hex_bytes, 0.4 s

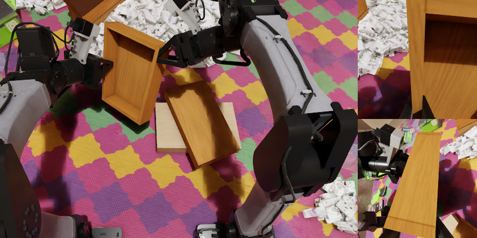R 0 452 381, -86 51 7, 40 58 71, 42. L -144 534 415, 57 50 65, 81 -24 -53, 9. Camera 716, 7 90 44, 100 -8 0

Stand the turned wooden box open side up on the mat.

8017FB7FE80E81680C3CB7F27F680380D7F27F8FFF
